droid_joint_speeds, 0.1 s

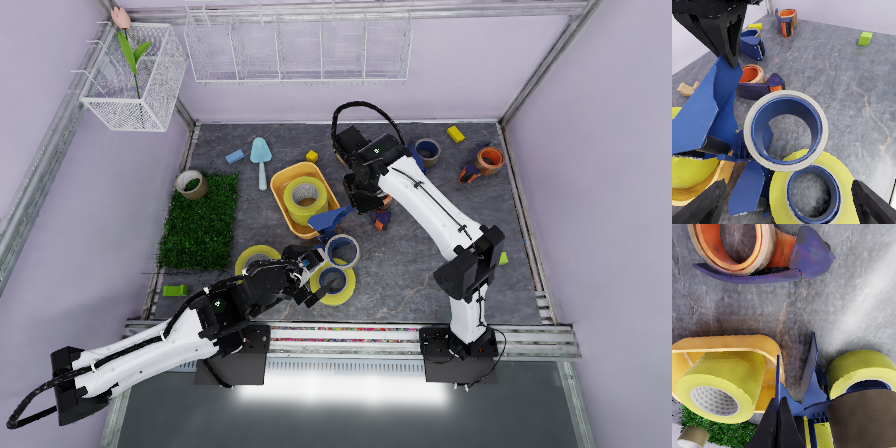R joints 38 119 121 -83 -3 106, 329 -31 173, 8 14 -99, -92 -37 -12, 3. L joints -60 45 29 -15 -8 3, 166 60 174, 54 -67 -51, -81 -57 -10, 91. Camera 0 0 851, 38 3 -93, 2 -100 -3

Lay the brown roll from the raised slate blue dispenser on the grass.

[0.00, 0.01, 0.02, -0.01, 0.00, 0.00, 1.00, -0.04, 0.00, -0.01, 0.01, -0.03, -0.02, 0.00]
